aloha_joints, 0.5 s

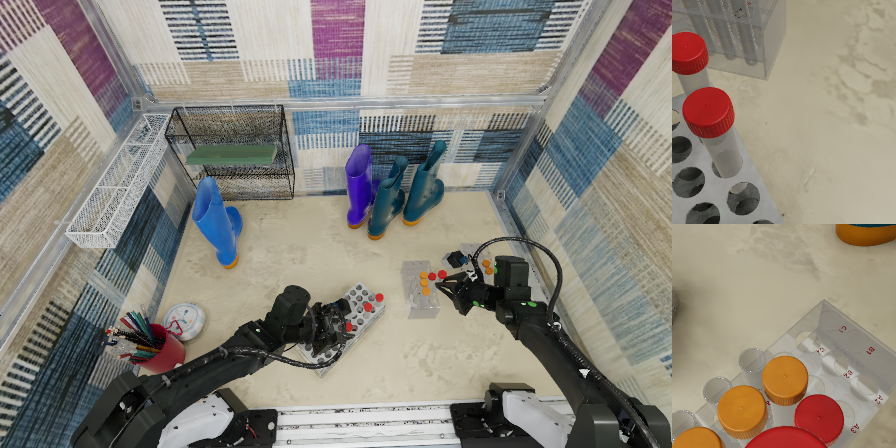R joints -3 59 32 -16 -37 -30, 288 -218 139, 60 56 -57, 69 -73 1, 15. L joints -42 64 27 2 29 20, 185 34 128, 21 -83 -51, -97 -24 0, 42. Camera -107 58 887, 63 -1 -78, -3 -100 -1
[-0.731, 1.125, 0.473, 0.034, 0.499, 0.349, 0.45, -0.055, 1.035, 0.552, -0.275, -0.638, -0.532, 0.16]

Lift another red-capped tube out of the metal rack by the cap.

[-0.731, 1.138, 0.473, 0.038, 0.499, 0.347, 0.46, -0.043, 1.049, 0.555, -0.265, -0.624, -0.515, 0.11]
